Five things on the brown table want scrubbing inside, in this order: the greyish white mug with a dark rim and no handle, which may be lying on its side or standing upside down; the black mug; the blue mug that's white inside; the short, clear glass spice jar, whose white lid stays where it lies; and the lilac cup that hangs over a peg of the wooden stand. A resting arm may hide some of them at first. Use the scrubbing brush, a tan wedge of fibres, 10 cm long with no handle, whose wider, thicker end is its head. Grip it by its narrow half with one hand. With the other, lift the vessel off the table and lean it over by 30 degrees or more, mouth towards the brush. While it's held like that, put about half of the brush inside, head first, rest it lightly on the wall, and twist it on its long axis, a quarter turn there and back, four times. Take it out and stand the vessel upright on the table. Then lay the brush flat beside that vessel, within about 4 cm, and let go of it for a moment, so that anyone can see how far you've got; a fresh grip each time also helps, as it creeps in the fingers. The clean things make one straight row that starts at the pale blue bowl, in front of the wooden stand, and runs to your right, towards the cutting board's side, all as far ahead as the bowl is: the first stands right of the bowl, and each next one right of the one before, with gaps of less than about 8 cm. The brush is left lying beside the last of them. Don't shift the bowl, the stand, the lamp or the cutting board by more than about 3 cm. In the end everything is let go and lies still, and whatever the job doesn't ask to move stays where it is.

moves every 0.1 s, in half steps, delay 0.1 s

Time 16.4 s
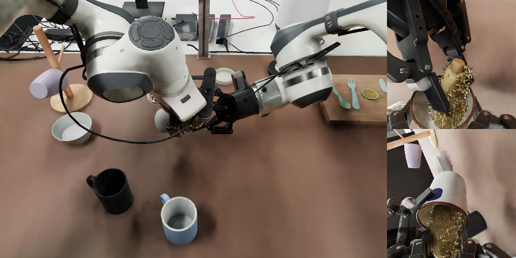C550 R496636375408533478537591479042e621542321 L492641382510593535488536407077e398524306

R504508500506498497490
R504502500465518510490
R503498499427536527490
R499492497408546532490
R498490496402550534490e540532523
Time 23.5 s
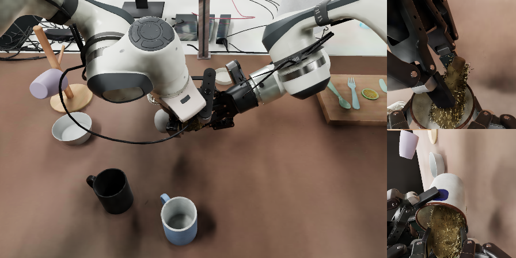C550 R497637375411539477542591492041e614536316 L492642381510593535488535407077e397523306

R509494496 L488508505
R527480490 L467520513
R539468483 L451528520501498498490
R556458479506498501490 L428532528498494483490
R560452477512494503490 L419528529496490467490
R529476494529488505490 L405516529491486451490
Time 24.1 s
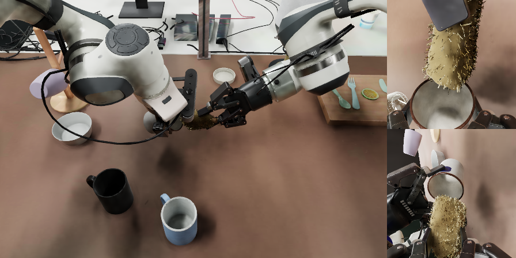C550 R507630372411540477541591497041e617532313 L478647387518592534497535407077e389523308

R497504510544480507490 L404502526489482443490
R458538524555474509490 L420490514490482446490
R448546535561474510490 L432488507491484451490
R437542542563474511490 L444482505490484448490
R433540540564476509490 L440478507492482445490
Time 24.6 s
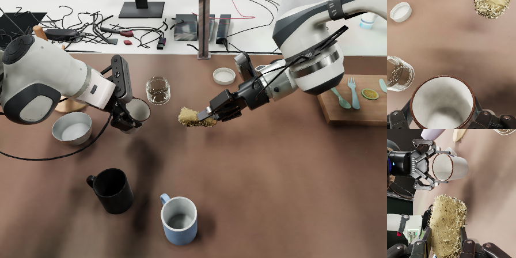C550 R501638377413544479529581551041e614536315 L457645392552578534528522406077e362527313

R424542540564476509490 L431484504493482443490
R421542538564478509490 L437486496494484441490
R418542538562478508490 L459502495496490451490
R415542539565480507490 L470520499499494465490
R415542536563482506490 L498532499498498483490
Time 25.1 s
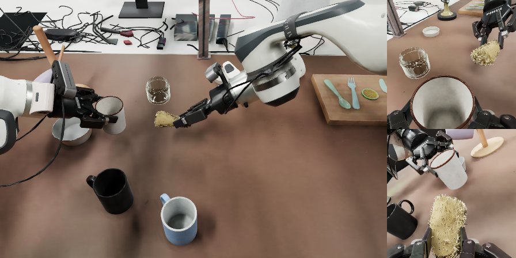C550 R482650386413548487508539592041e604552321 L440645392576552539545501411077e328548318

R417544533561484507490 L511530504500498493490
R438546524548488505490 L509526505
R456544521536492502490 L505522503e501522510
R480536511520496502490 L503516499e491524504
R486528508508498502490 L503512499
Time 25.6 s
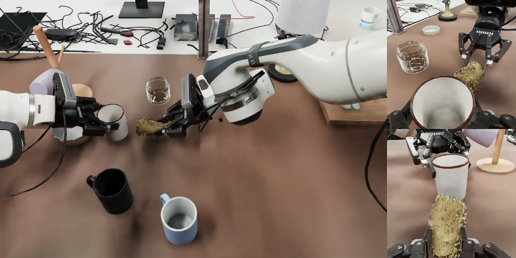C550 R468663390413549497497501600041e595568322 L441652393577550540546500411077e325557320

R495524504
R495518504 L502498504
R495506501
R494500503
R496500502
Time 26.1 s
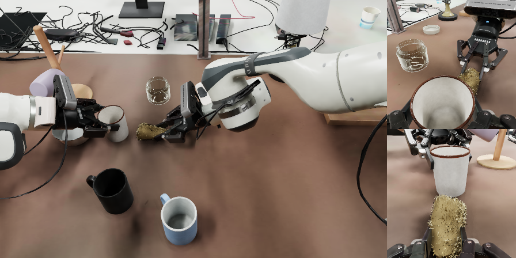C550 R468668391413549497497500600041e593573322 L441652393577550540546500411077e324558320

R496498502
hold
hold
hold
hold
hold
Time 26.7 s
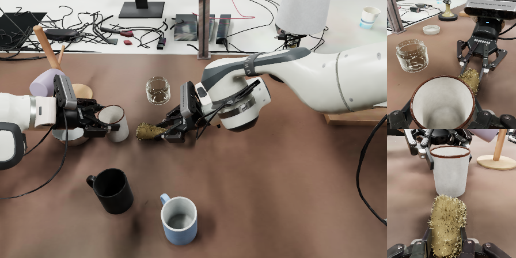C550 R468668391413549497496500600041e593574322 L442652393577550540546500411077e324559320

hold
hold
hold
R500500500500500500530 L500500500500500500514
R500500500500500500530 L500500500500500500510
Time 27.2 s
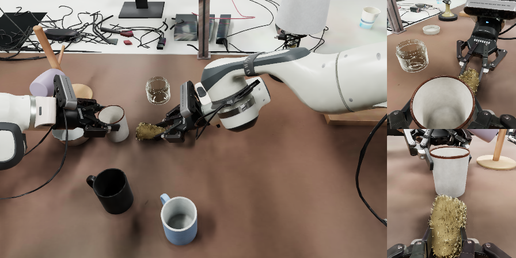C550 R468667391413549497497500600041e593574322 L442652393577550540546500411077e324559320

R500500500500500500530 L500500500500500500510
R500500500500500500521 L498502499500500500506
R500500500500500500511 L497504498
L499504497
R507498500 L496498495
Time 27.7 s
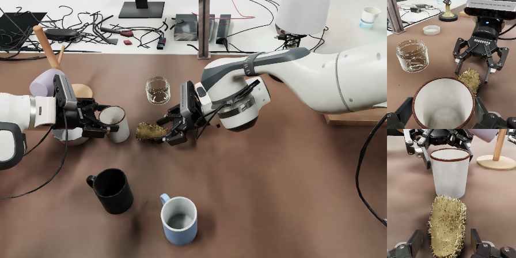C550 R468667391413549497497500600071e594573322 L442652393577550540546500411087e323559320

R512496500 L491494495e484502488
R522492499 L475484488e466496471
R529488498500500504500 L462476478
R529488498 L446466466500502500500
R529490498 L440462461500504500500
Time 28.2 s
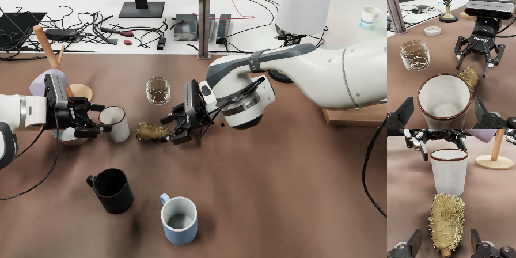C550 R472666392412548497497500600071e596571323 L436648390577549540546500411087e316560314

R525490496 L458466437497512494500
R524486495501500503500 L480476419494516487500
R523490497 L508488394495528485500
R522492499 L517496378499536490500
R512494495 L523496368503548499500
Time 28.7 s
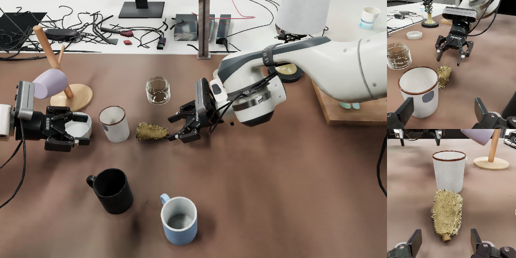C550 R478665392412547497497500600071e601567325 L432643367587544522527494404087e295574288

R503494495 L518498372506554506500
R500496496 L510500386506552510500
L508496401506548510500
L504498433503532506500e499476497
L502496457499520502500e500476500
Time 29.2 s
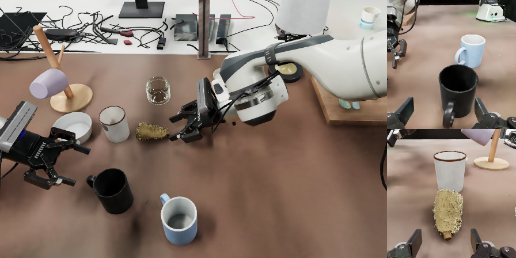C550 R479664391412547497497500600071e602566325 L435642339586549487485500401087e290584274

L498502483500506500500
L501502491
hold
L498504499
L498504499
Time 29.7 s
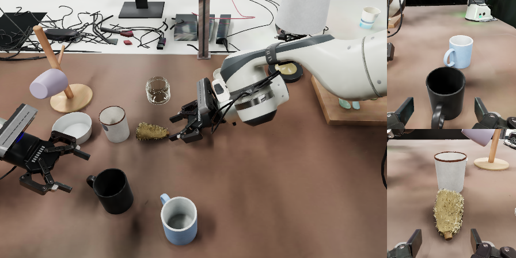C550 R479664391411546497497500600071e602566325 L435642337586549485482500402087e290582275

hold
hold
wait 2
R487506502499498502500 L512506500500508500500
R477510503 L522510501500514500500
R463518504 L553524500498522499500
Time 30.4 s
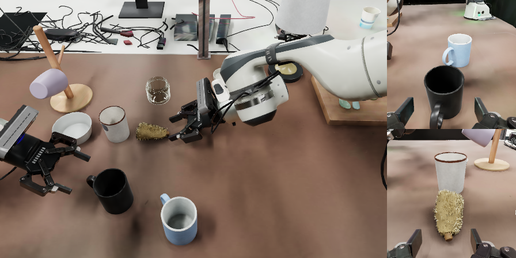C550 R477664391411545496496500600071e601567325 L436643336585549481478500402087e292582280

R460522502500500500500 L574534499498524499500e543506622
R464518502 L574536492498516499500e544492608
R475516504 L557530493
R481512505 L529520489
R480510502 L518516489
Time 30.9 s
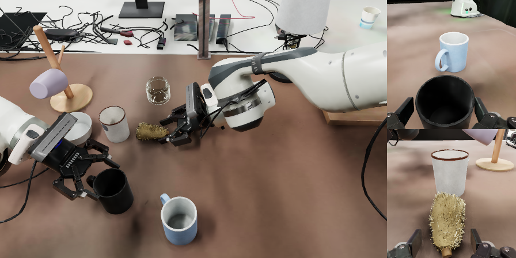C550 R470668391411545497497500600071e596574324 L451651334582549472468500405087e299582299

R484510500 L516508496e511490520
R490508501 L517504498e514484524
R496504502 L508504502
R499504502
R498504499
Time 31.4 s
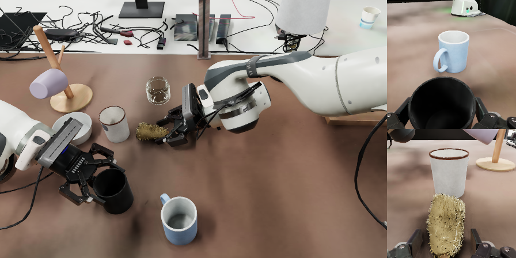C550 R468669391411545497497500600071e594576323 L453652333582549472468500405087e301581302

hold
hold
hold
hold
hold
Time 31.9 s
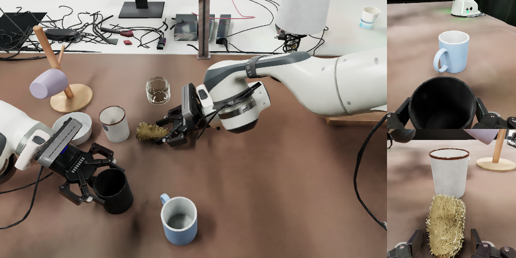C550 R467669391411545496496500600071e594577323 L454652333583549472468500405087e301581302

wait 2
R500500500500500500460 L500498500500500500460
R500498500500500500460 L500498500500500500460
R501500498500498500460 L500500500500500500460
R500502496500498500460 L500500500500500500460
R502504497500500500460 L500500500500500500460e502486504
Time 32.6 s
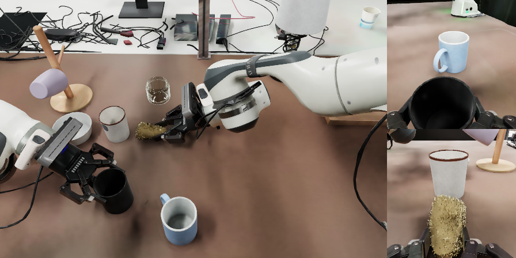C550 R467668392411545496496500600042e594577323 L454652333583549472468500405081e301581302

R501504498500500500460 L500498500500500500460e502484504
R504494498500500500460 L500490500
R508486498500500500460 L501482498
R518462497496500500490 L501462503501496505490
R527438497491502499490 L495450504501496510490
